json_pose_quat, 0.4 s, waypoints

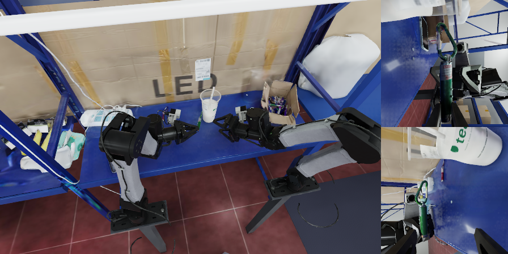R 269 -65 120, 65 66 -37, -9 -41 -91, 72. L 268 39 125, 9 -99 -8, -14 -10 99, 13. Camera -248 159 815, 61 -12 -79, -19 -98 -1
{"right": {"position": [0.269, -0.065, 0.120], "rotation": [0.493, -0.797, 0.225, -0.268], "gripper": 0.072}, "left": {"position": [0.268, 0.039, 0.125], "rotation": [0.672, 0.736, -0.022, 0.081], "gripper": 0.013}}

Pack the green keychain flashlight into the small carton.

{"right": {"position": [0.281, -0.016, 0.144], "rotation": [0.596, -0.702, 0.231, -0.315], "gripper": 0.076}, "left": {"position": [0.265, 0.038, 0.131], "rotation": [0.680, 0.728, -0.038, 0.085], "gripper": 0.000}}
